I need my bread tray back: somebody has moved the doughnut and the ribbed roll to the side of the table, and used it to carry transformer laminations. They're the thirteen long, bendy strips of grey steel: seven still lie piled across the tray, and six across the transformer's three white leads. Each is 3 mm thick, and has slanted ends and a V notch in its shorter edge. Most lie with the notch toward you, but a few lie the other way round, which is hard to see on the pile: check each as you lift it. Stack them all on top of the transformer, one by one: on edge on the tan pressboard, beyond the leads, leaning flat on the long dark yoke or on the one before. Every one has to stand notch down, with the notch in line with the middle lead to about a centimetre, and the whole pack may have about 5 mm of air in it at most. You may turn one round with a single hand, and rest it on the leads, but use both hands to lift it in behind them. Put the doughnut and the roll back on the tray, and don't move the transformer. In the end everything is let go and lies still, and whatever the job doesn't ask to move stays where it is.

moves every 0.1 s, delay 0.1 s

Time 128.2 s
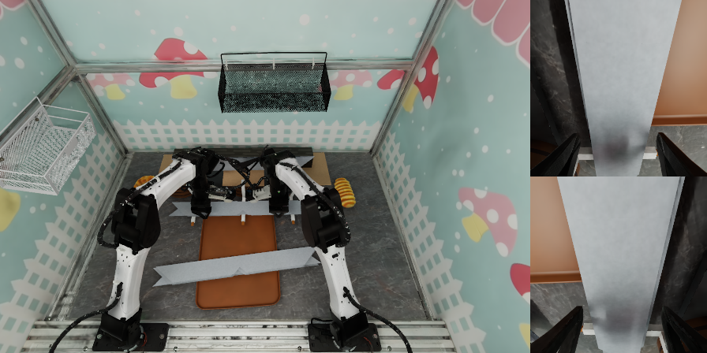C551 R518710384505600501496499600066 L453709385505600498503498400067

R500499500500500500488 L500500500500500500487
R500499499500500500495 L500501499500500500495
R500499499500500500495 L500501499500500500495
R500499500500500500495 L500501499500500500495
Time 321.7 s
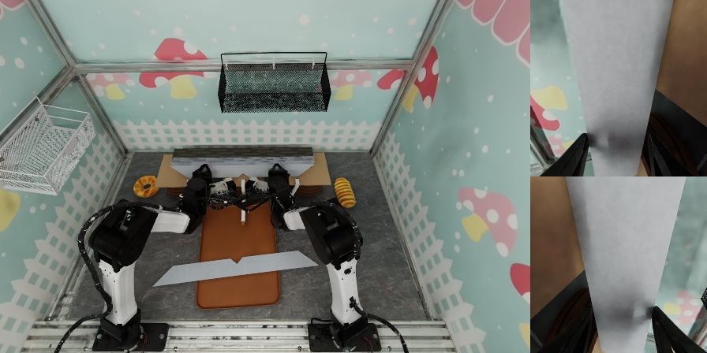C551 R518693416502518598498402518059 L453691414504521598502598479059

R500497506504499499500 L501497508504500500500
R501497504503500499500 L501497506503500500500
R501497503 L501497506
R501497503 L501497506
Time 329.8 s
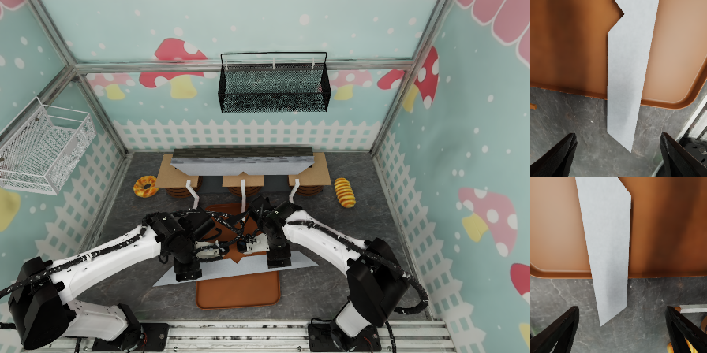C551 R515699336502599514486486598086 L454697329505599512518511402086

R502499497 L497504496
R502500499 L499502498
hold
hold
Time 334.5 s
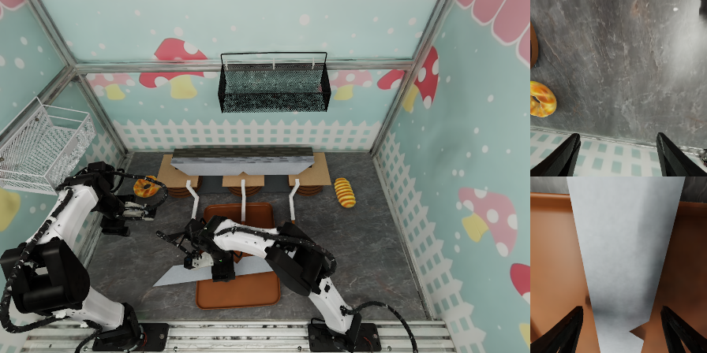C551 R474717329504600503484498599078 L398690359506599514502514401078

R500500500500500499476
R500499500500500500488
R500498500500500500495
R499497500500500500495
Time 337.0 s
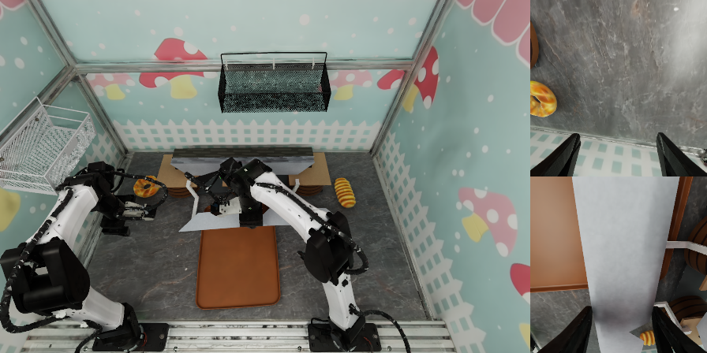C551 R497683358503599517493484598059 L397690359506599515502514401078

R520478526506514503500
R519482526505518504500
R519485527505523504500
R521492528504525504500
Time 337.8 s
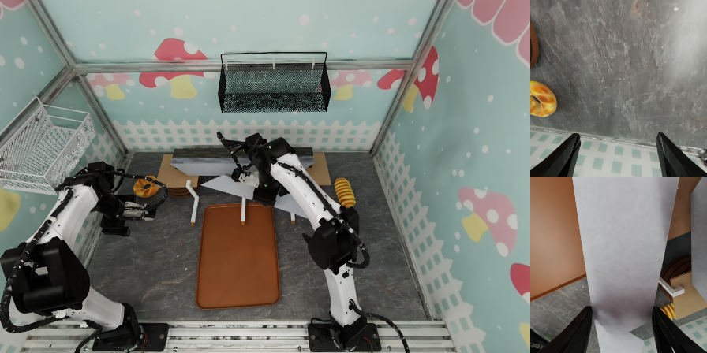C551 R509676373504598520533479592059 L397690359506599515502514401078

R501498507503539509500
R500498506503546511500
R499498506503554513500
R499498506503560514500
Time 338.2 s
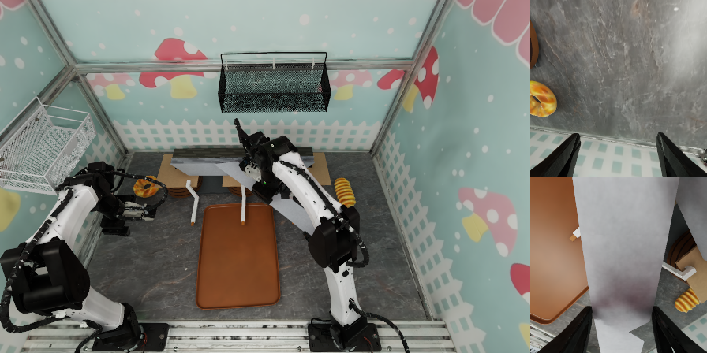C551 R509676374504598519566483573059 L397690359506599515502514401078

R499498506503563515500
R500498506503565515500
R499498507503566515500
R499498507503566516500
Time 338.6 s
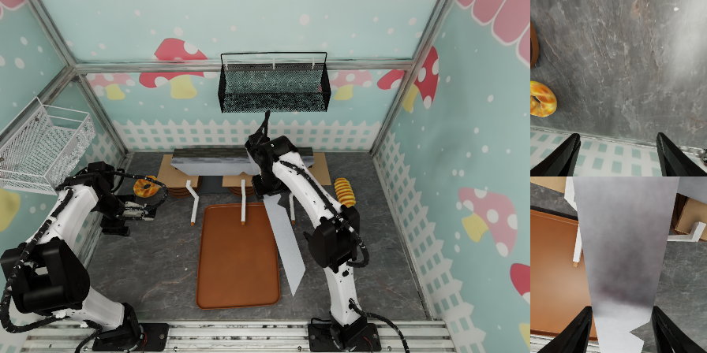C551 R508675374503599517597493523059 L397690359506599515502514401078

R499497507503567516500
R499497507503567516500
R498497507503567516500
R498498507504567516500
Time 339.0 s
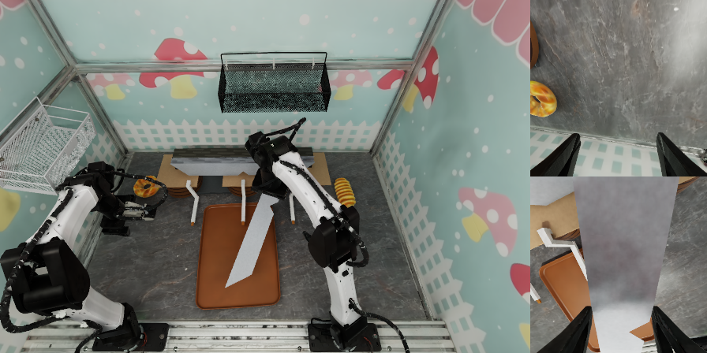C551 R507675376501599516592505461059 L397690359506599515502514401078

R498498508504564515500
R498498507503561514500
R499498508503553513500
R499498508504547511500
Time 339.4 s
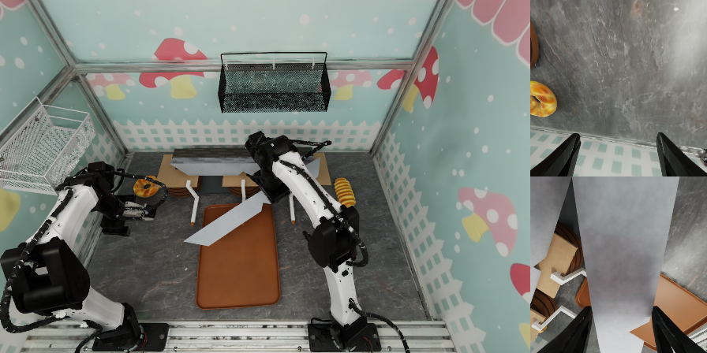C551 R507675378499599516552514416059 L397690359506599515502514401078

R491511510501534508500
R484524514498524506500
R478535518495517505500
R482527516497511504500
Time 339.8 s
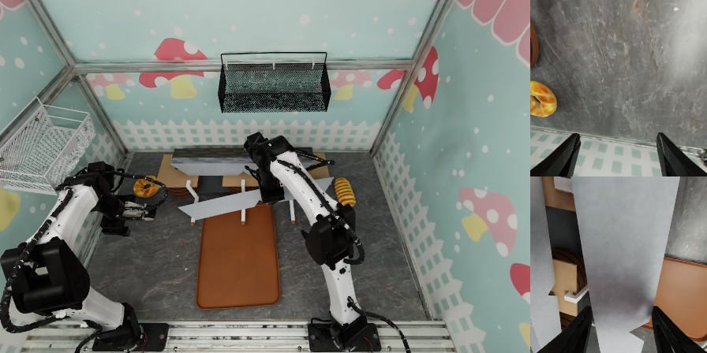C551 R507679380499599514521514403059 L397690359506599515502514401078

R482525513497508503500
R481524510497505503500
R477530511496505503500
R482526506496503501500
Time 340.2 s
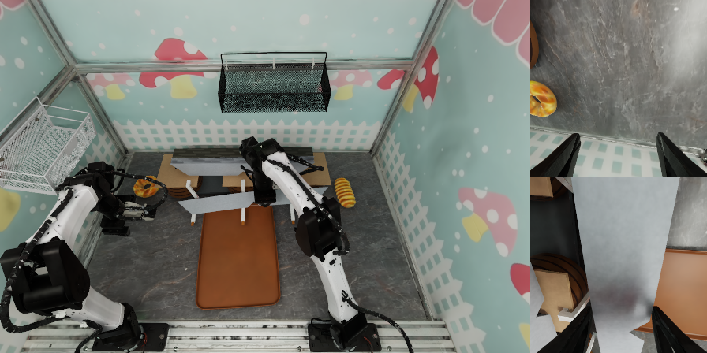C551 R502689385497600508512509401059 L397690359506599515502514401078

R484528503495502501500
R486525501495501501500
R486523502495500501500
R487524502495500500500
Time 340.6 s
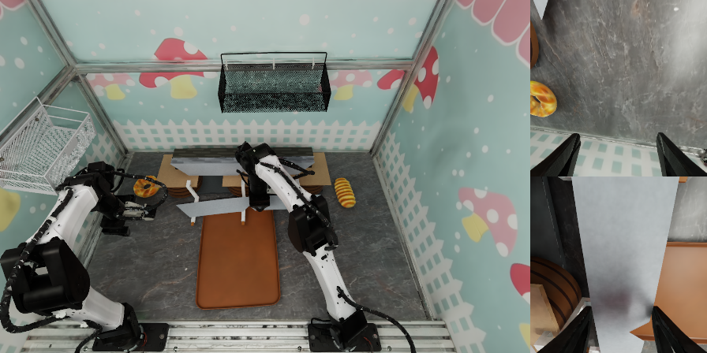C551 R498699386497600502510502401059 L397690359506599515502514401078

R489521500495500500500
R493513498497500500500
R496509497
R497508498
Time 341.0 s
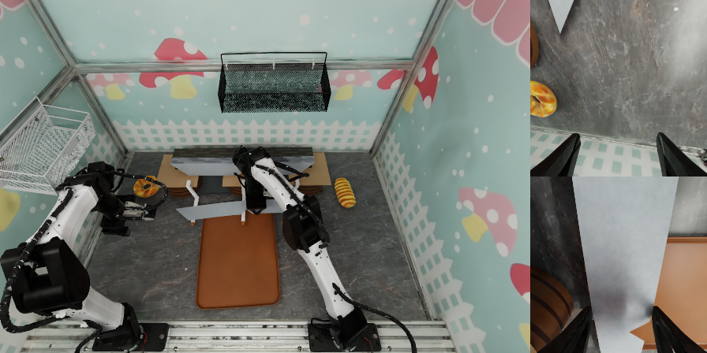C551 R496705387497600497510497401059 L397690359506599515502514401078

R497510498
R496508500
R496505501
R496504502503499501500
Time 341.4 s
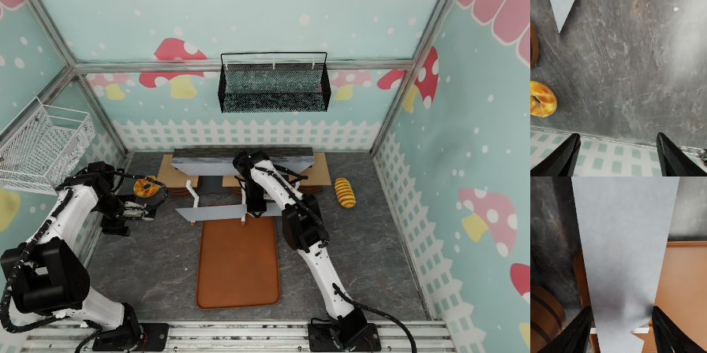C551 R496710386498600494509494401059 L397690359506599515502514401078

R496502502503499501500
R496500502503499501500
R496500502503499501500
R496500502503499501500
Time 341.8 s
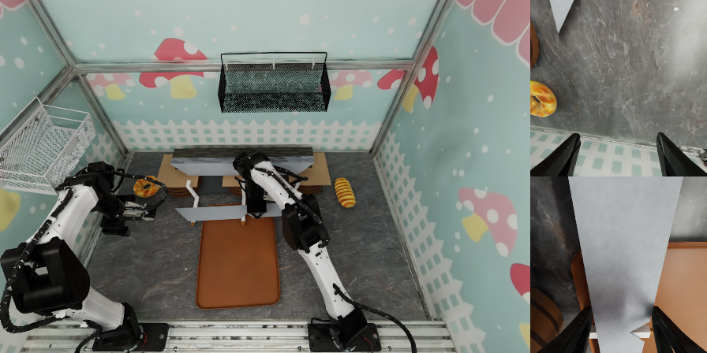C551 R496711386498600494509494401059 L397690359506599515502514401078

R496500502503499501500
R496500501503499501500
R496500501503499501500
R496500502
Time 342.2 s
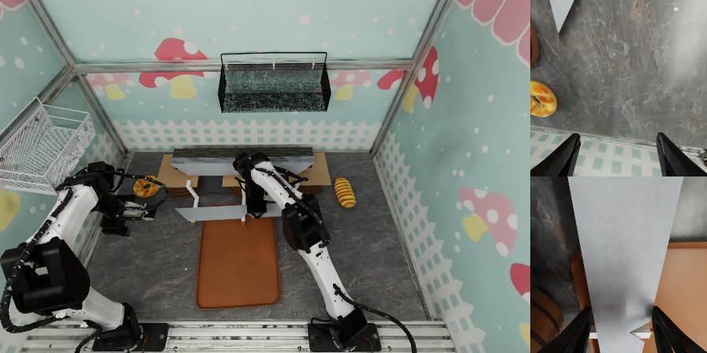C551 R496711386497600495509495401059 L397690359506599515502514401078

R496499502
R497499501
hold
R503499500
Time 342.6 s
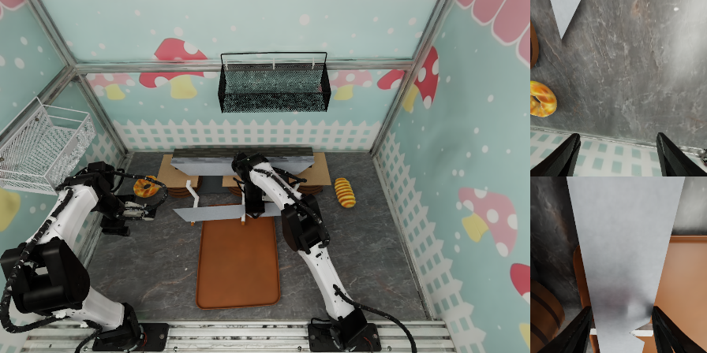C551 R494711386496600497511498401059 L397690359506599515502514401078

R504498500
R504498500
R504498500
R504498500
R503498499
R503498499
R502498499
R502499499
R502499499
R502499499
R502499499
R501499499
R501499499
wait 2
R500499500500500500519
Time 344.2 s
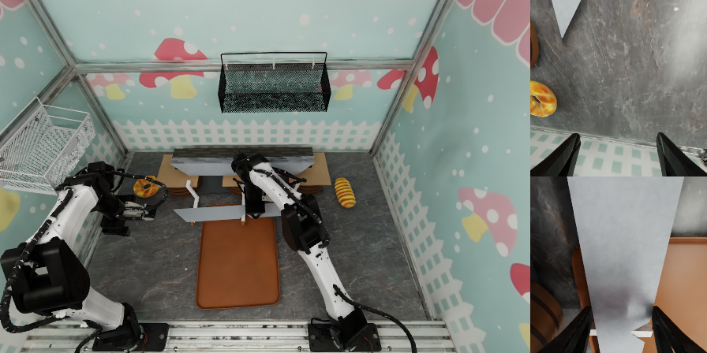C551 R494711386497600497511497401059 L397690359506599515502514401078

R500499500500500500519
R498499501500500501512
R496499503
R495499504
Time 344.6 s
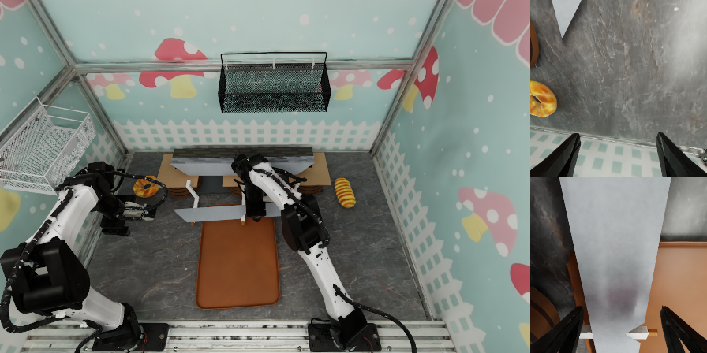C551 R495711385499600495511495401077 L397690359506599515502514401078

R496500503
R499486503503497502500
R503472503504493502500
R504467503504493502500
R514462502505488501500
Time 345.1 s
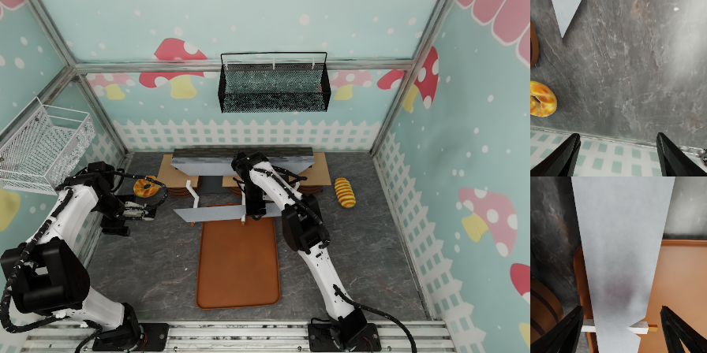C551 R495708386498600497513498401077 L397690359506599515502514401078

R524464501505484500500
R534472500504480498500 L512501504
R538480501503478497500 L524501507
R537489503503476497500 L534501511499499500500
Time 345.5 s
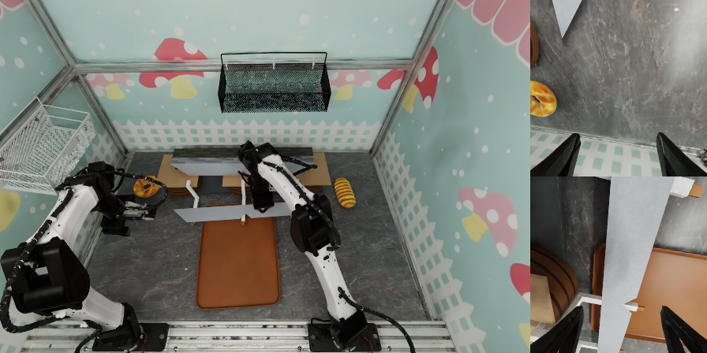C551 R501696386496600502527503404077 L399690360506599514502514401078

R535495505504475497500 L537501513499497500500
R534498506504474497500 L535501513499495500500
R533498508505474498500 L533502511498494500500
R522499508505464497500 L533502511498494500500
